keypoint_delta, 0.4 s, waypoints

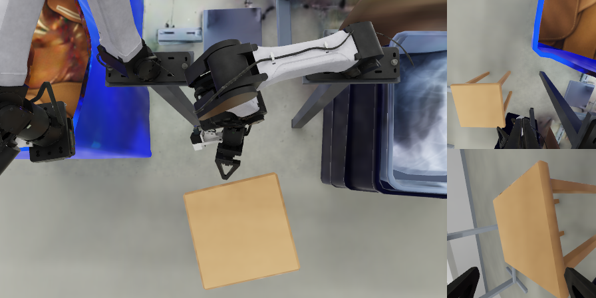R -61 906 28, -20 59 -78, 5 80 60, 92. L -362 597 70, -16 98 -9, -19 6 98, 3. Camera 711, -8 99 8, 100 8 0

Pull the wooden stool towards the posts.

R492544489534476491509487475 L507520485511501491512501501
